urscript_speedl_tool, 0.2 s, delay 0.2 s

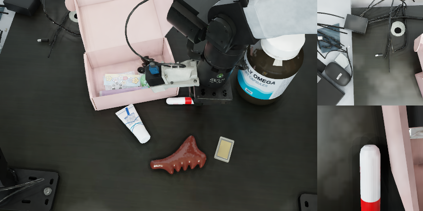R 78 542 297, -14 99 -1, -3 1 100, 13. L -298 258 400, 5 89 46, 100 -1 -9, 92. Camera 556, 0 89 46, 100 0 0

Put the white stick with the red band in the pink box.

speedl(in_tool([0.075, 0.026, -0.150, -0.02, -0.13, 0.14]), a=5) # right
rq_move(255) # right
speedl(in_tool([0.000, 0.000, 0.000, 0.00, 0.00, 0.00]), a=5) # left
rq_move(0) # left
